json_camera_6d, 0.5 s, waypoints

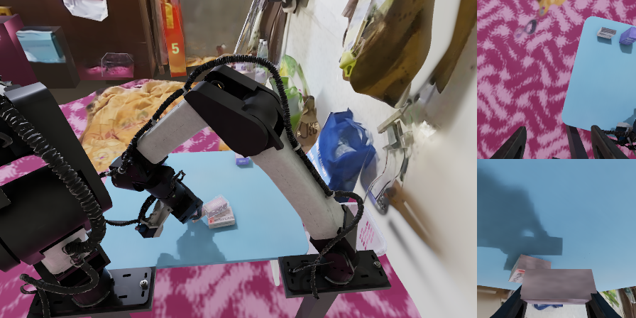R -124 129 737, 28 49 83, -70 -49 53, 55. L -408 -6 550, -19 39 90, 94 -21 29, 64. Camera 649, 4 -74 -67
{"right": {"position": [-0.124, 0.129, 0.737], "rotation": [-0.663, 0.720, -0.206, -0.696, -0.490, 0.525], "gripper": 0.055}, "left": {"position": [-0.408, -0.006, 0.550], "rotation": [-0.298, -0.898, 0.323, 0.935, -0.206, 0.288], "gripper": 0.064}}

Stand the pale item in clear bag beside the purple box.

{"right": {"position": [-0.155, 0.043, 0.701], "rotation": [-0.850, 0.349, -0.394, -0.523, -0.640, 0.562], "gripper": 0.050}, "left": {"position": [-0.408, -0.006, 0.550], "rotation": [-0.298, -0.898, 0.323, 0.935, -0.206, 0.289], "gripper": 0.064}}
